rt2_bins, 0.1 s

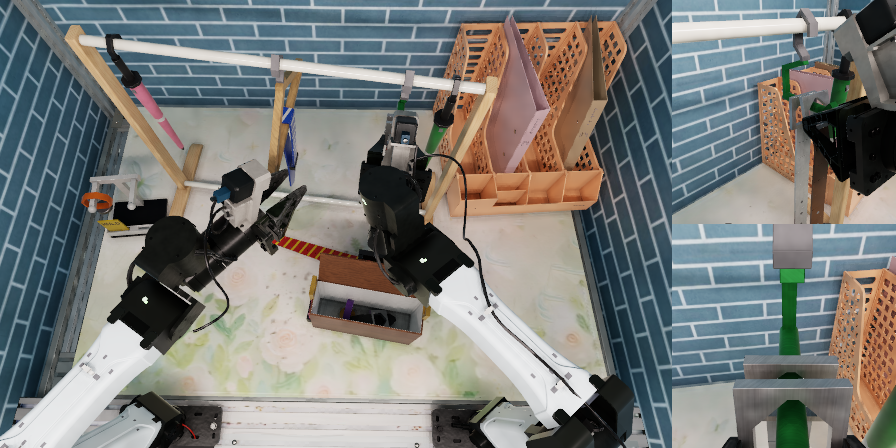R 430 -110 352, 97 -13 -21, -13 -99 1, 41. L 334 50 390, 72 -69 0, -69 -72 0, 36. Camera 53 -17 922, 38 0 -92, 1 -100 0

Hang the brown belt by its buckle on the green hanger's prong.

0 131 127 123 125 119 127 255 128 128 128 128 128 128 156
